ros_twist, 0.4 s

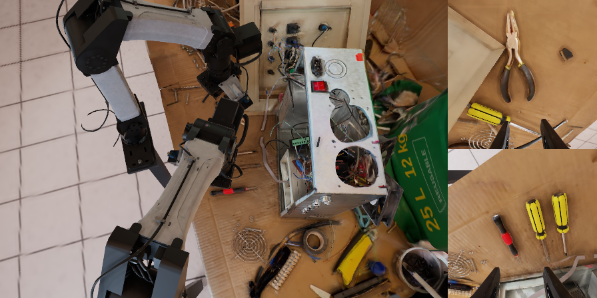R 202 31 98, 10 1 -99, 46 88 6, 47. L 264 269 68, 2 1 -100, -92 -39 -2, 35. Camera 146 -170 817, 10 34 -94, 96 -28 0

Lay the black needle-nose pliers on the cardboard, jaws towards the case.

right_twist: {linear: {x: 0.003, y: -0.004, z: 0.001}, angular: {x: 0.00, y: 0.01, z: 0.07}}
right_gripper: {position: 0.048}
left_twist: {linear: {x: 0.001, y: -0.002, z: 0.000}, angular: {x: 0.00, y: 0.02, z: -0.01}}
left_gripper: {position: 0.035}
